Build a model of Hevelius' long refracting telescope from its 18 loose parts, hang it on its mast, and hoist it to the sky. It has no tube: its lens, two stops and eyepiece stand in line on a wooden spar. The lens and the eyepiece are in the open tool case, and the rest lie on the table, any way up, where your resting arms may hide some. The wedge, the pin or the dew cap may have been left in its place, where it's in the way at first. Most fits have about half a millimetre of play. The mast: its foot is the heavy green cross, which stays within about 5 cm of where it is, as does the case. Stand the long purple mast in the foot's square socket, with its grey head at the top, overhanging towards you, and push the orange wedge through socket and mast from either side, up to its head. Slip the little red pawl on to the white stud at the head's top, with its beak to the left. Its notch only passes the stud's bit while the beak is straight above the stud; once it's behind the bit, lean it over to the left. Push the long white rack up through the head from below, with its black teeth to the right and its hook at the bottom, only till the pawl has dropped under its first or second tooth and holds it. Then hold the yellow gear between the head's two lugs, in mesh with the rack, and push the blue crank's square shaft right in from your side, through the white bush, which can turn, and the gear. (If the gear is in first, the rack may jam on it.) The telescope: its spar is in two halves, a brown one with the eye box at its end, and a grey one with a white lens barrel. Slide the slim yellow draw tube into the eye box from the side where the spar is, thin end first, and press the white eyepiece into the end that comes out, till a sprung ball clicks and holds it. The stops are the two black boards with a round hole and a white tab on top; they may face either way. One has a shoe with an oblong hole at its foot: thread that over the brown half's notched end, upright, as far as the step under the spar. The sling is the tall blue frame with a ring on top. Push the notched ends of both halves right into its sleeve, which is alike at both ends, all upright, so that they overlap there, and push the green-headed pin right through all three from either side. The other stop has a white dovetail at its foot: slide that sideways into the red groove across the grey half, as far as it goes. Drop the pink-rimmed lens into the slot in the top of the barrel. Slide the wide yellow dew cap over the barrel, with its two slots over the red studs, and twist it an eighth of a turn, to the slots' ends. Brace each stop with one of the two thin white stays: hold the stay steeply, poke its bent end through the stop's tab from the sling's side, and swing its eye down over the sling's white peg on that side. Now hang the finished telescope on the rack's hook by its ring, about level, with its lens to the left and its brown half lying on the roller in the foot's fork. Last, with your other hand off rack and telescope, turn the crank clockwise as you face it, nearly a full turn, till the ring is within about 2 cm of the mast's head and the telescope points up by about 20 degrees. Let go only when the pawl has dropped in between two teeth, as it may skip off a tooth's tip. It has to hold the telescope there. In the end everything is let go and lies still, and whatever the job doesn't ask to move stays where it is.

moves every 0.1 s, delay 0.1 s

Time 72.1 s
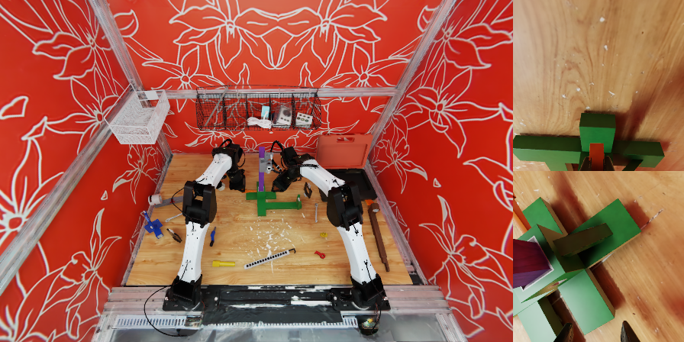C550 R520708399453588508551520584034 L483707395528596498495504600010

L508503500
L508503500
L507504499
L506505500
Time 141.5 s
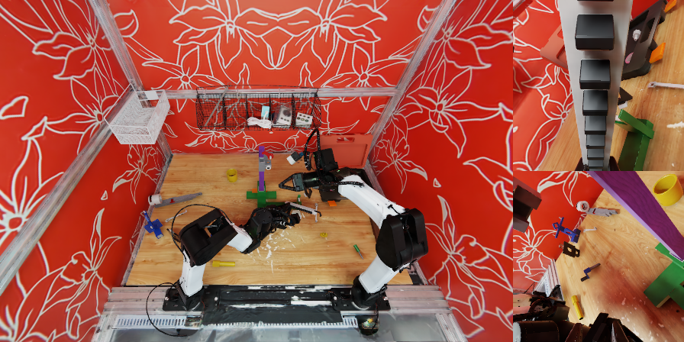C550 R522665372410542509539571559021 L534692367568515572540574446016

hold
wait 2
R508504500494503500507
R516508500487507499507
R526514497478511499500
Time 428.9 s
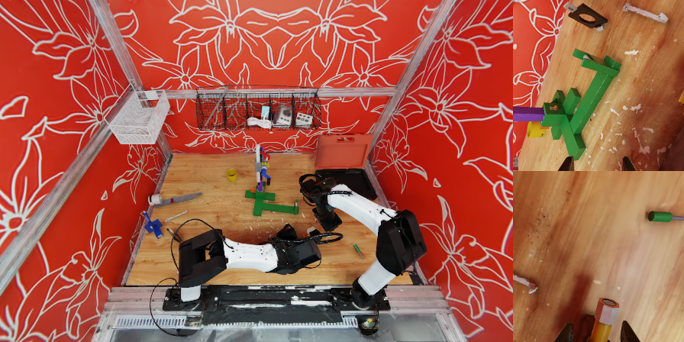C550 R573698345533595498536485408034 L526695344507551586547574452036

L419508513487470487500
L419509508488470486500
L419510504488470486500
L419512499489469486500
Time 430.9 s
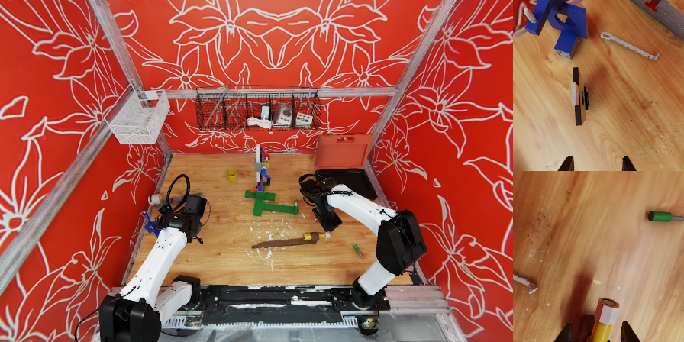C550 R573698345533595498536485408034 L425693335456585528551498586036

L497521492494496496500
L502515494495500498500
L502513493495501499500
L501513492494501499500
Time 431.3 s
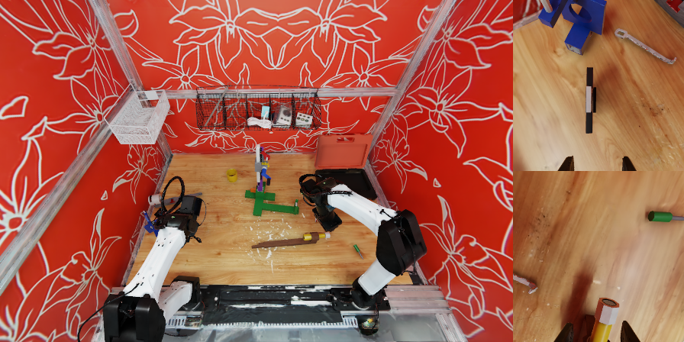C550 R573698345533595498536485408034 L424695335457586527547496588036

L501513492494501499500
L501511493494501499500
L500507495496501500500
L500504497
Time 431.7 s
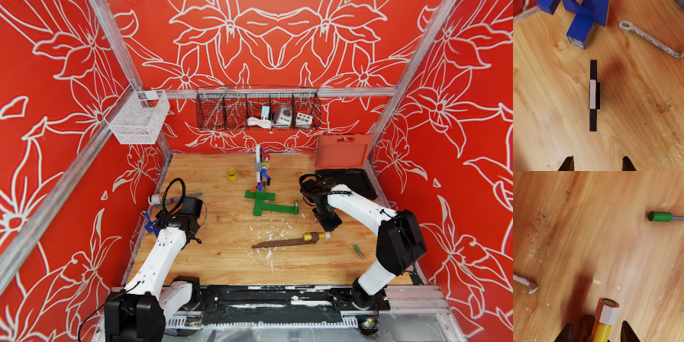C550 R573698345533595498536485408034 L425698333458588523547499588036

L499502498
hold
hold
hold
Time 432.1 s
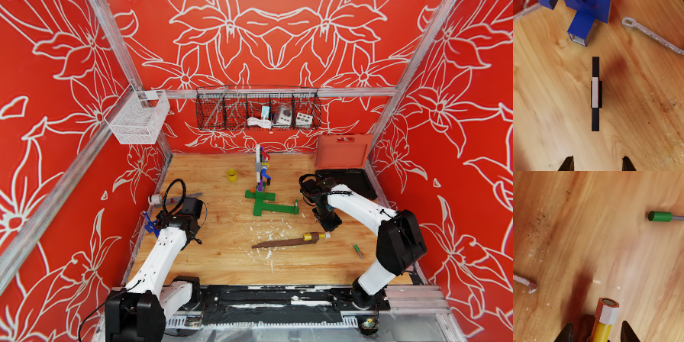C550 R573698345533595498536485408034 L425698333458588523548500588036

L496505501499500500486
L493510504500500501486
L490515507501500501492
L490515511
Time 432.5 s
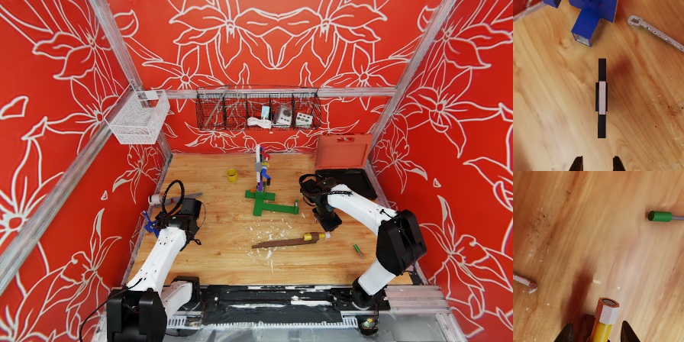C550 R573698345533595498536485408034 L423701332457588520547503588023

L493510513503501500500
L494507514504501500500
L496507513504501500500
L496507510504501500500
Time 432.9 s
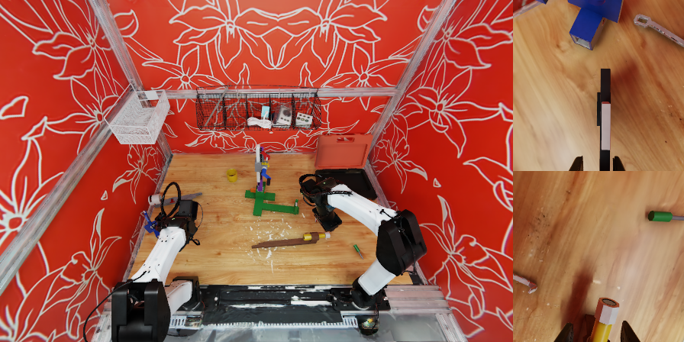C550 R573698345533595498536485408034 L420705334457588520546503589023

L497506509503501500500
L496505509503501500500
L496505510503501500500
L496506509
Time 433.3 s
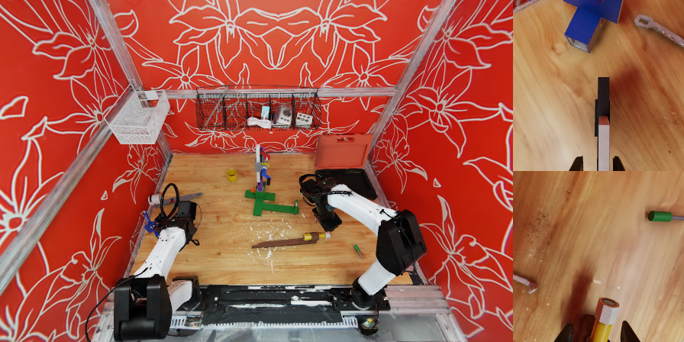C550 R573698345533595498536485408034 L419708335457588521547502588023

L498505508
L499502507
L500499507
L500498506
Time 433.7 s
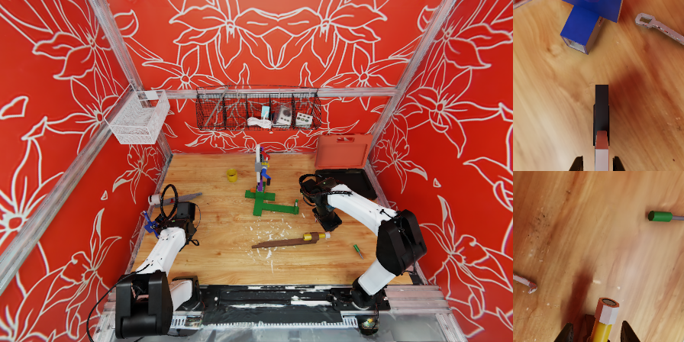C550 R573698345533595498536485408034 L418710335457588521547502588023

L500499505
L500499505
L500499504
L500499502
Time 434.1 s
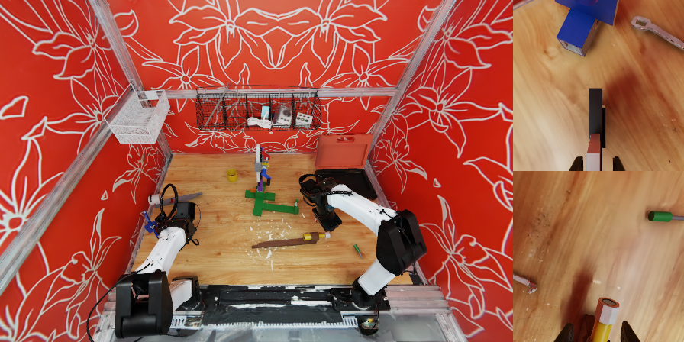C550 R573698345533595498536485408034 L418709336457587522547501588023

hold
hold
L498499501
L497499500500499501500
L498499500
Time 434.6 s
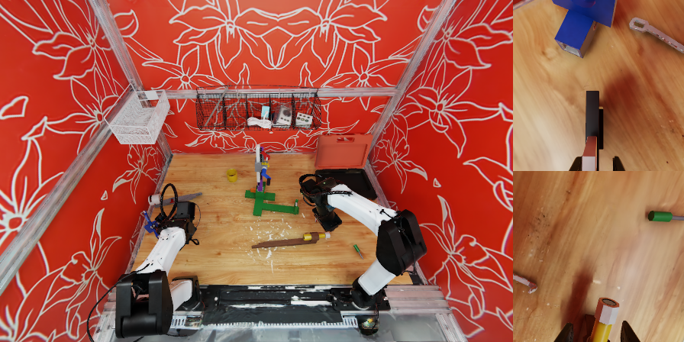C550 R573698345533595498536485408034 L418709336457587523547500588023

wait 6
L499499501
L498499500
L498499501
L499498501
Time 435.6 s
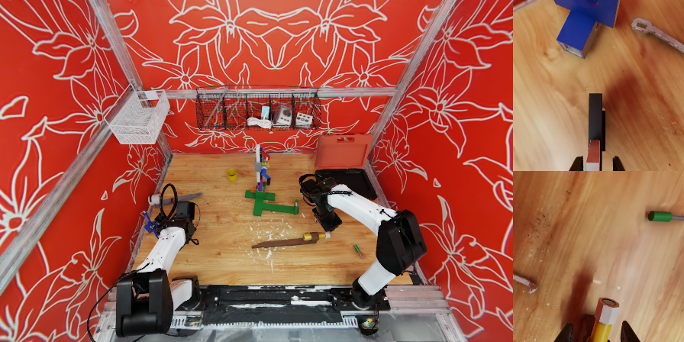C550 R573698345532595498536485408034 L417710336457587522547501588023

hold
hold
hold
L500499501501500500478
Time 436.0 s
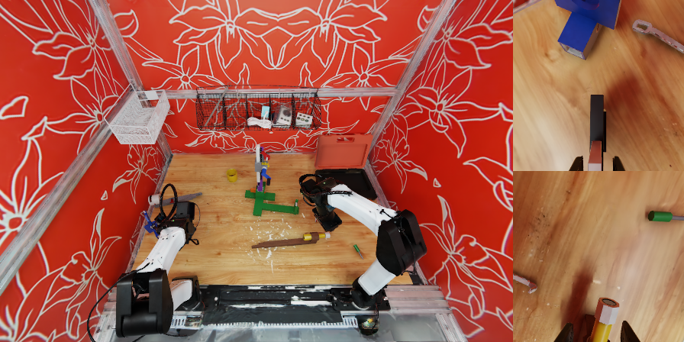C550 R573698345532595498536485408034 L417710336456587522547501588023

L500499501501500500478
L500499501501500500494
L500499501501500500495
L500499501501500500495
L500499501501500500495
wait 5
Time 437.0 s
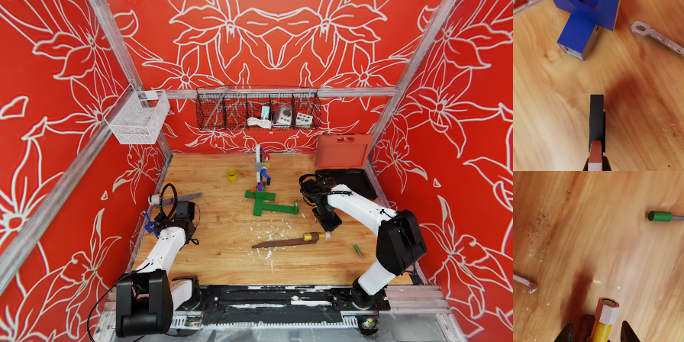C550 R573698345532595498536485408034 L417709337456587523547501588006

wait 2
L505489501500502500495
L509478503500504500495
L521474508500508500495
L531475511499512499495
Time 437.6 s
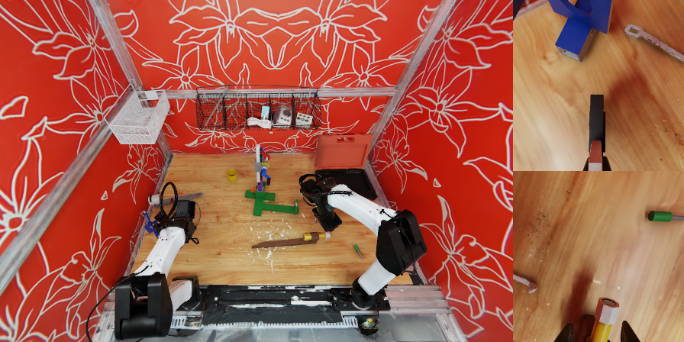C550 R573698345532595498536485408034 L420704339457586527550498587006

L533484506497513499495
L535491502495513500495
L537496501495513500495
L540497502496514501495
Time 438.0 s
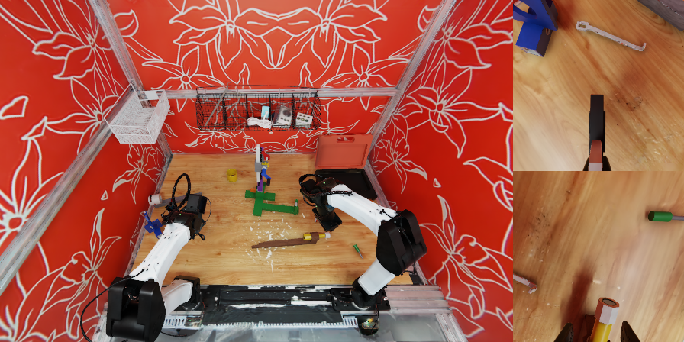C550 R573698345532595498536485408034 L432699343463587534565497576006

L540497500497513501495
L541497498497513501495
L540498497497513501495
L539500495498513501495
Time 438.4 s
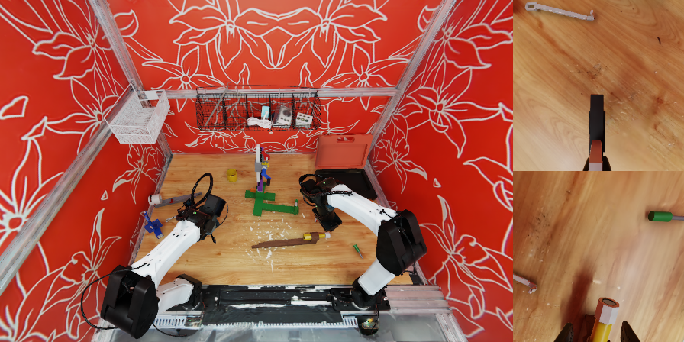C550 R573698345532595498536485408034 L447698344470587539577498563006

L539501492498513502495
L539502490498514502495
L538503488498513502495
L537504486499513502495
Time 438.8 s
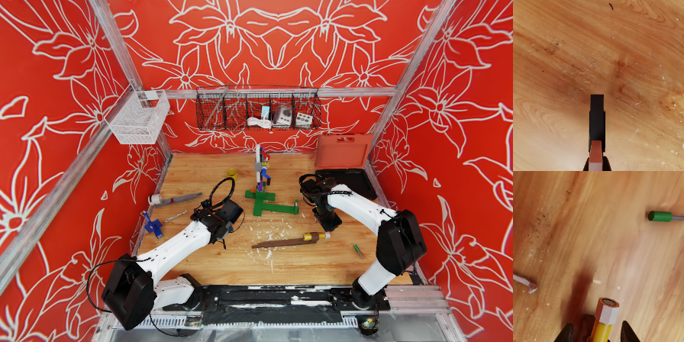C550 R573698345532595498536485408034 L461699341478587544588498548006

L537505485499513502495
L536506483499513502495
L536507482500513501495
L534507483500512501495
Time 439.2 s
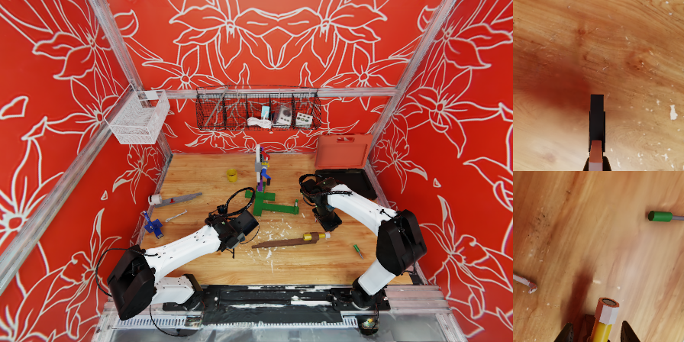C550 R573698345532595498536485408034 L474701335485588546595499532006

L529507484501510501495
L523508486501508501495
L518507488501507501495
L514507490500505501495
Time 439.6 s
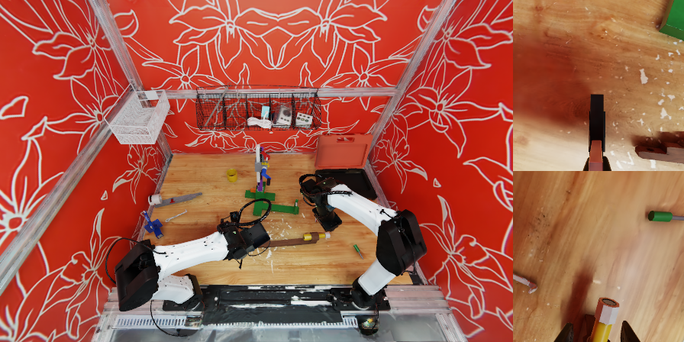C550 R573698345532595498536485408034 L484703330492587548598498520006

L507507493500503502495
L505508493500503503495
L503507493500503503495
L503509492500503504495
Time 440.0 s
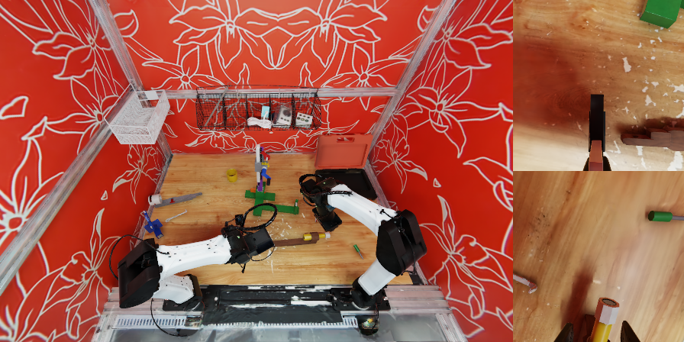C550 R573698345532595498536485408034 L487704328495587549599496516006

L501509493499503504495
L501510493499502504495
L500510493499502504495
L499510493499502504495
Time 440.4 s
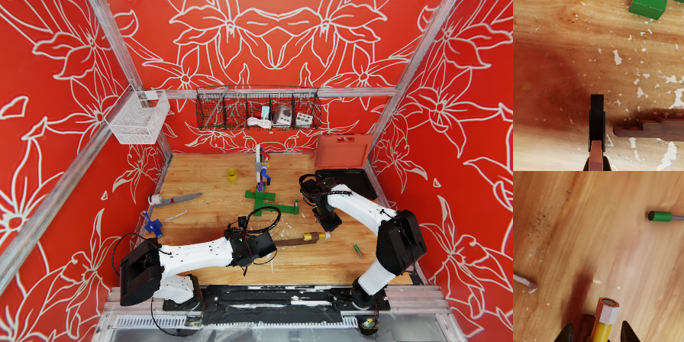C550 R573698345532595498536485408034 L490704327497587549599496513006

L497509495499501504495
L494508497499501504495
L493508497499500505495
L493508497499500505495
